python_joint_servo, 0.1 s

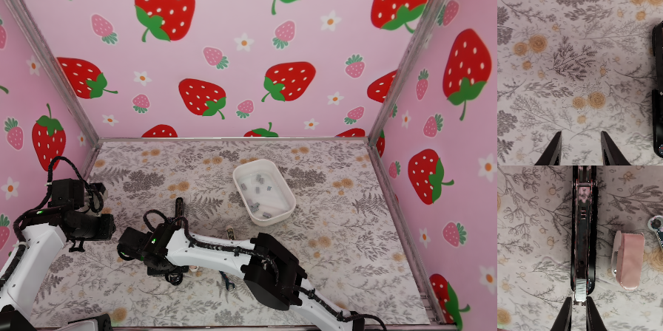R joints 72 133 117 -63 11 65, 190 156 75, 23 12 -97, 10 -99 -10, 15. L joints 10 69 53 -50 3 9, 270 343 142, 41 0 -91, 1 -100 0, 39. Camera -121 -59 885, 64 0 -77, -1 -100 0
right.servo_j([1.251, 2.324, 2.046, -1.100, 0.192, 1.140])
right.gripper.move(0.015)
left.servo_j([0.167, 1.209, 0.926, -0.876, 0.058, 0.155])
left.gripper.move(0.039)

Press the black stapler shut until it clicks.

right.servo_j([1.246, 2.326, 2.063, -1.106, 0.191, 1.135])
right.gripper.move(0.016)
left.gripper.move(0.040)
